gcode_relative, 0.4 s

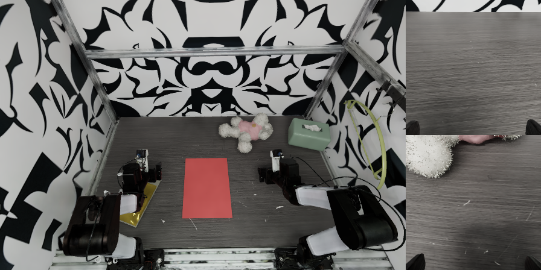R 356 -248 54, 77 12 -62, 13 -99 -4, 87. L 369 295 90, 90 -10 -43, -9 -99 4, 87. Camera -115 60 883, 63 -1 -77, -2 -100 -1

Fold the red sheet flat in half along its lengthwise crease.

T1 G91 G1 X-17.6 Y100.8 Z33.6 A-1.0 B18.9 C-0.8 S64.0
T2 G91 G1 X-64.3 Y-47.2 Z3.5 A4.7 B6.2 C-24.8 S68.3
